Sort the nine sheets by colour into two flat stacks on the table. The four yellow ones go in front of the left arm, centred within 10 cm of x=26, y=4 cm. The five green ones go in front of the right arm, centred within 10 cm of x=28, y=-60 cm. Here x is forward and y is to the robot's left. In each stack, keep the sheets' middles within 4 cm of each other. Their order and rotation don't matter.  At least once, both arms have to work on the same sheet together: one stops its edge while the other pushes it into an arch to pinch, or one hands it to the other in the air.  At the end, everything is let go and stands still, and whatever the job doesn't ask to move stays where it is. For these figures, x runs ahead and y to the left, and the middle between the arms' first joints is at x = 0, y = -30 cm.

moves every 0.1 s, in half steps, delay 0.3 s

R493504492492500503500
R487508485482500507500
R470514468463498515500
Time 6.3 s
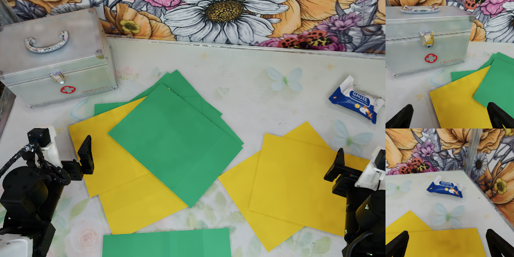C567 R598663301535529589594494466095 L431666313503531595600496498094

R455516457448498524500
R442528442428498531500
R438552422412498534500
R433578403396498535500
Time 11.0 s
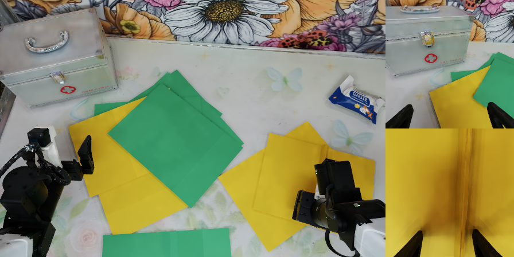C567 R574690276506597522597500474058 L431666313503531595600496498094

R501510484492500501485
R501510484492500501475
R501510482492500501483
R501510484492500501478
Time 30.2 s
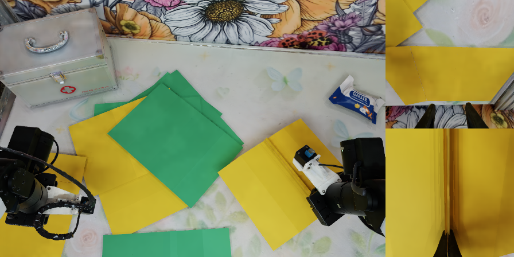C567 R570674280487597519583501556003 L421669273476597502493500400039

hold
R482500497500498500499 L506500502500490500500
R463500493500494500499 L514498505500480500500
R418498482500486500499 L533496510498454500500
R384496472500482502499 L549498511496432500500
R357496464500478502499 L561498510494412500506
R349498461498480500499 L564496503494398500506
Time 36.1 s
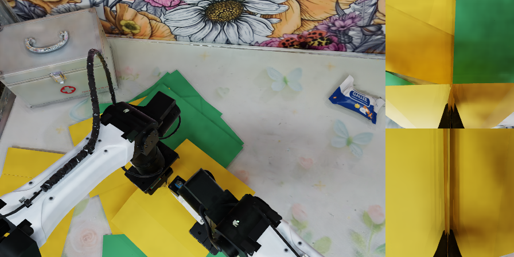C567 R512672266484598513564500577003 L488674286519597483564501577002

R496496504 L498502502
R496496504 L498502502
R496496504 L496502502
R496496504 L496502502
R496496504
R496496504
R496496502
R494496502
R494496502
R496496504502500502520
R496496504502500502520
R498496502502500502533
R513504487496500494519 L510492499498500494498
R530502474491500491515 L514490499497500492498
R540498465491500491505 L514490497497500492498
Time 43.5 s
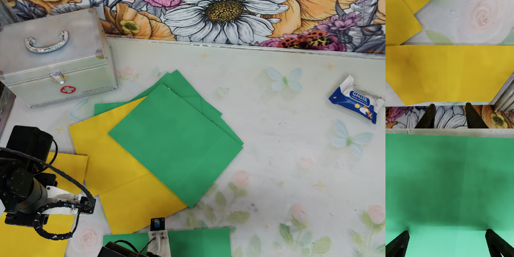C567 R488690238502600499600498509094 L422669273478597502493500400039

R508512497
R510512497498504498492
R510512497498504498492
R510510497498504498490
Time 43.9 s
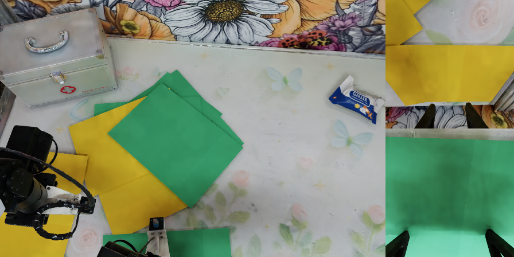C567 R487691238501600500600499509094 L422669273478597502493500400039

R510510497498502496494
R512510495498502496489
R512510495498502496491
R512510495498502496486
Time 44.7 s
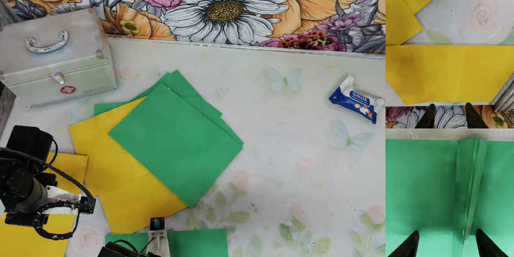C567 R487691238500600500600500508068 L422669273478597502493500400039

R510512495498500496488
R510512495498500496479
R508512495498500496485
R508512495498500496475
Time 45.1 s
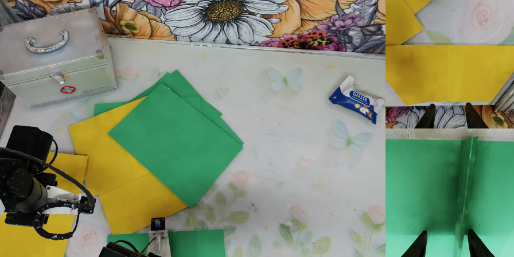C567 R488691238500600500600500507047 L422669273478597502493500400039

R508506495498500496483
R508506495498500496478
R508508495498500496486
R506508498
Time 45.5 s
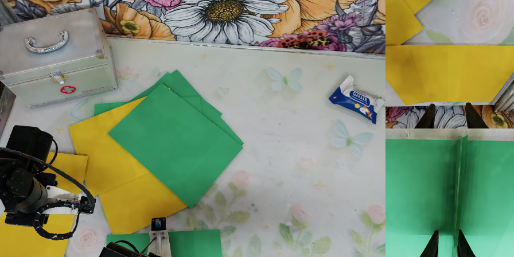C567 R488691238500600500600500507018 L422669273478597502493500400039

R506508498
R504496498
R500484498498500500500
R498444500
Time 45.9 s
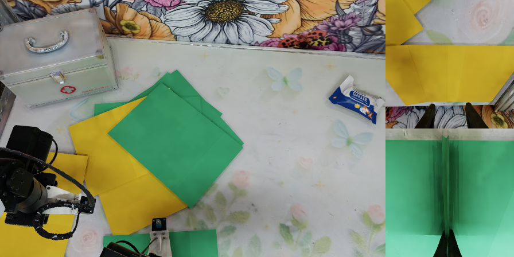C567 R488691238501600500600499507003 L422669273478597502493500400039

R498404500
R494384500
R492378503500500506499
R500404500
R504428498
R500448498
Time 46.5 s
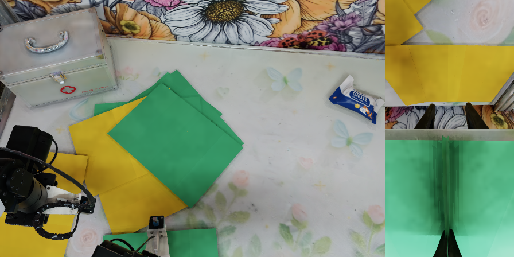C567 R488684238503600499600497507003 L422669273478597502493500400039

R496454500501500508499
R490454503503500510499
R488458503503500510499
R490468503503500508499
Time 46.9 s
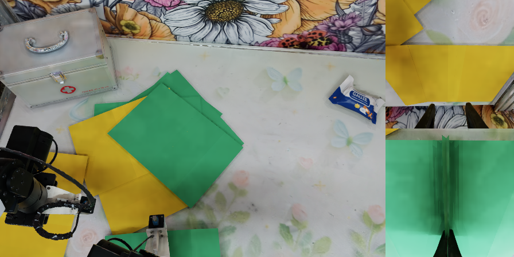C567 R489679238505600498600495507003 L422669273478597502493500400039

R496486500
hold
R502506500
R500506500
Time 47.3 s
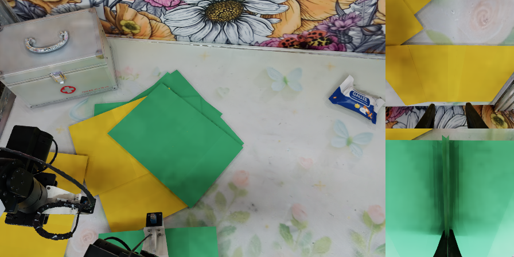C567 R488673238501600500600499507003 L422669273478597502493500400039

R500506500
R500506500
R500506500
R500506500
R500506500
R500506500
R500506500
R519506507 L519502511500492494507
R537506515 L538502521499482490507
R581504532500502500499 L582508546501462480515
R612492550500504504499 L623518559498444470511
R635482567503504508499 L653524571501428462518
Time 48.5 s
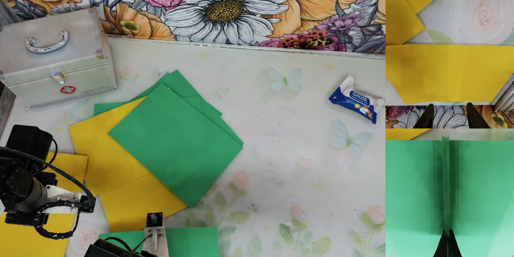C567 R489674238502600499600498507003 L422668274478597503495502400044

R641482572505502510499 L666524574503416458512
R643490570505498510499 L670522576507410455518
R643496566505496508499 L672522582511406455512
R643496566504492506499 L668522584515408459517
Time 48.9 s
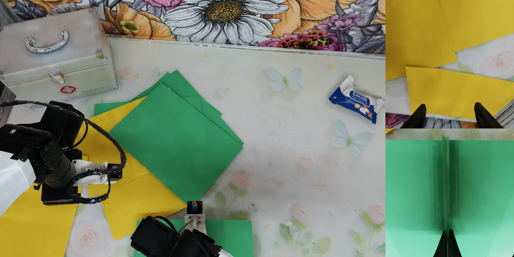C567 R509675245504600497600496499003 L439669286489599502517504402065

R645496566504490506499 L665522586515412461511
R647498566504490504499 L634518573514428469509
R649500564504488504499 L602516559510444475500
R647502562504486502499 L559514536505464484500
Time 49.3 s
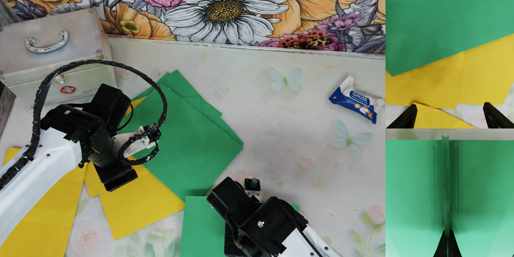C567 R535674256502600497600498491003 L464672298506599509555504416087

R647504562504484502499 L532512522501478490500
R628520555504482502499 L517514511499488492500
R612538552504480500499 L514514505500494494500
R575558545504478500499 L514514503
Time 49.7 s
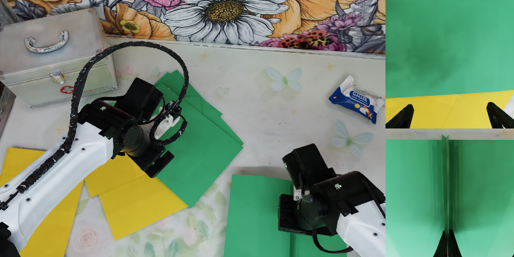C567 R561674267500600498599499485003 L478672306513598517574503433093

R549568539506480500499 L514516501
R522556527506482500499 L510516499
R511544515506486500499 L506516498
R505524514506490500519 L504512496
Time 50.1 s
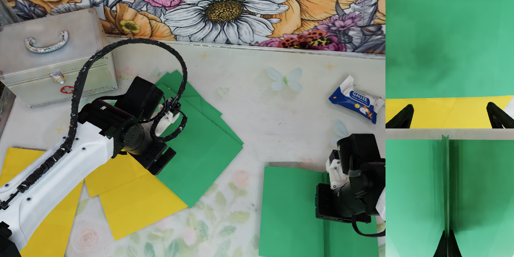C567 R579680273500600497599500486003 L479672307514597519576502436093

R505512510506492500519 L502506494
R504508506502494500534 L500504494
R504508502500496500520 L498504496
R504490500500496500511 L498502498
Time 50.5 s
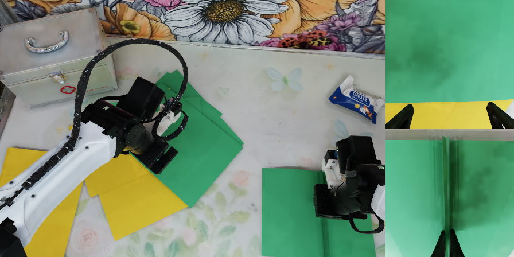C567 R580686276500600499600500491013 L480674308515597519577500436093

R504472500
R504434500
R502394502
R502388504
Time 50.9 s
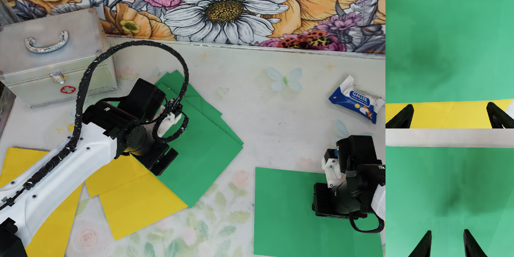C567 R580686276500600500600500492040 L480674307515597518577500436093

R502402494
R501444482
R502474478492498501500
R501486486
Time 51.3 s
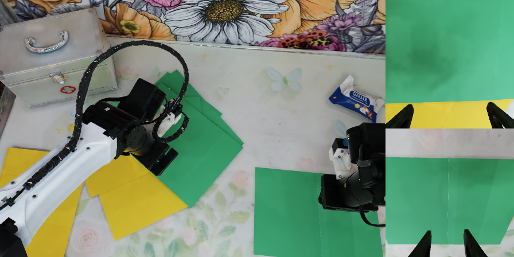C567 R581673279500600502600500493040 L480674307515597518577500436093

R502486494
R502486500
R502486502
R502486502
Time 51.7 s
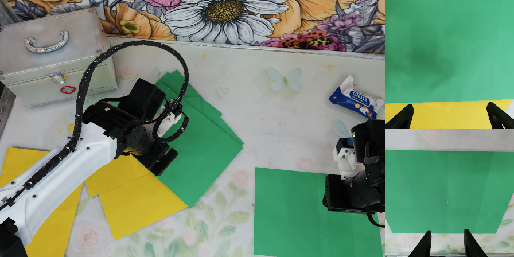C567 R581670276500600499600500492040 L480674307515597518577500436093

R502490502
R500492502
R500494502
hold
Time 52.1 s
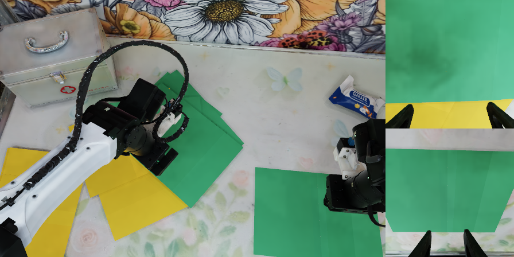C567 R581669276500600499600500493040 L480674307515597518577500436093

hold
hold
hold
L498518500500498502500
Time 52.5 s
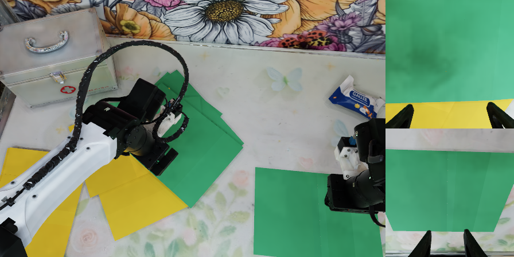C567 R581668276500600499600500494040 L480674307515597518577500436093

L498538502500496502500
L498568504
L501588510500494500500
L501576510502494500500
L501556512502494500500
L501526512504496500500
L501516508
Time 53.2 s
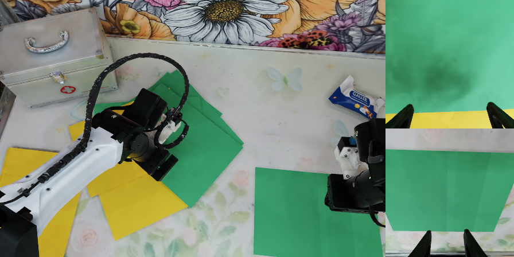C567 R581668276500600499600500494040 L479685305513598515577499436093

L498516502
L498516498
L496516496
L494516494
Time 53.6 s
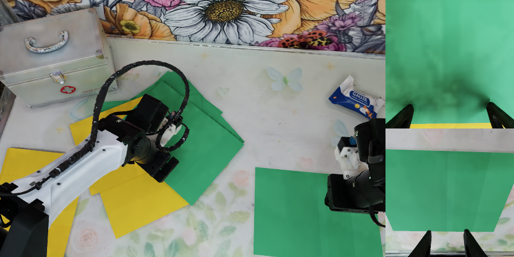C567 R581668276500600499600500494040 L479689307513598516577500437093

L493516492496496502492
L493516492496496502492
L493516490494498502490
L493516488494498502494
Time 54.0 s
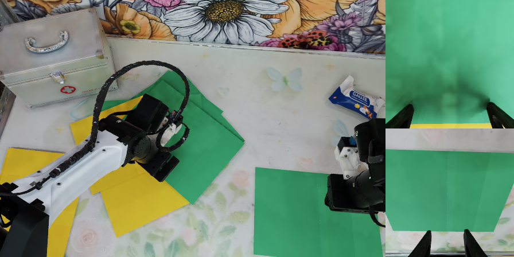C567 R581668276500600499600500494040 L480689307514598517578500437092

L493516488494498502489
L495516486494500504492
L493516486492500505487
L491516487492500505490
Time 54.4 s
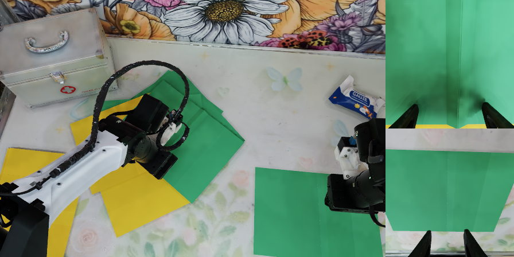C567 R581668276500600499600500494040 L480689308514597518578500438079

L489518487492500505484
L491518485492500505489
L491518485492500505483
L491518485492500505488
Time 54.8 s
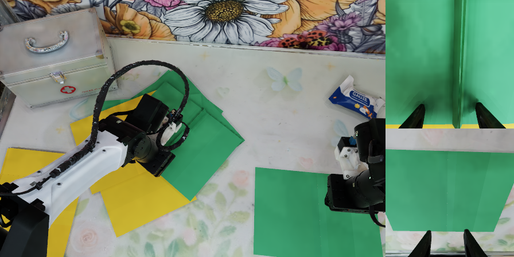C567 R581668276500600499600500494040 L480689308514597518578500438062

L489518483490500505479
L491518483490500505485
L491518483490500507476
L491518483490500507483
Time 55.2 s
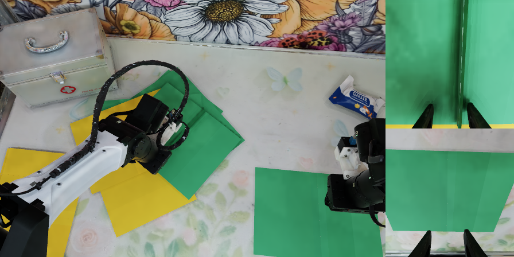C567 R581668276500600499600500494040 L480689308514597519578500438040

L489518485492500505478
L489518485492500507486
L487518485492500507500
L487518485492500507500
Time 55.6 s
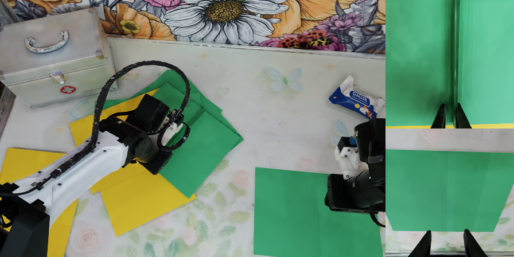C567 R581668276500600499600500494040 L481689308515597519578500437009

L487518485492500507500
L487518485492500507500
L487518485490500507498
L487518485490500507498
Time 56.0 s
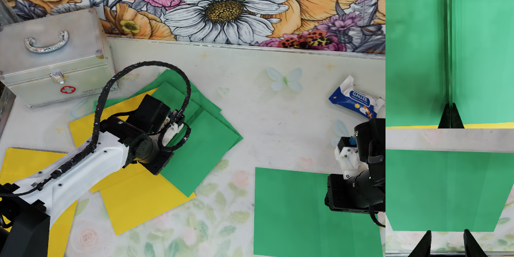C567 R581668276500600499600500494040 L481689308515597519578500437002

L487518485492500507498
L487518485492500507498
L487518485492500507498
L487518485492500507498
L487518485490500507498
L487518485490500507498
L487518485492500507498
L489510491494500504498
L492500495496500504498
L494466498498500502498
L496432502500500502498
R484498505498510500500 L496400502
R469494508494520500500 L501370510
R431488521488546503508 L505372516510500495498
R400486525480566505508 L507382512512500493498
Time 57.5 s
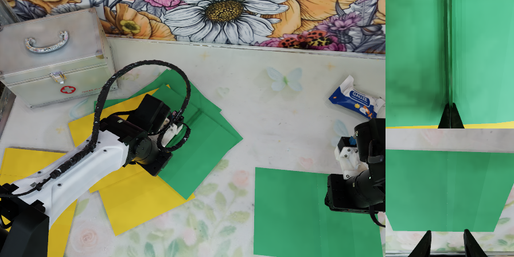C567 R581668276500600499600500493040 L480688306513598515578499437002

R373490525471586510508 L524408472512510493498
R363490518465602513500 L544424441514520493498
R359488514463608515507 L569438399515532491498
R358488510463610517505 L591450373515542491498
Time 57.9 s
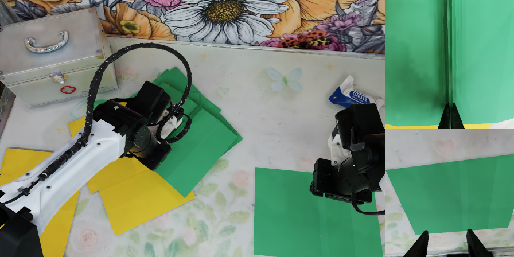C567 R571664283498600500597502475048 L480678305511599512578499437002

R367498493467596514500 L601456368517542489498
R378506483469580512500 L603458376517538485498
R410518470472554506500 L588458408517524485498
R436524471478536504500 L574456435517512483498
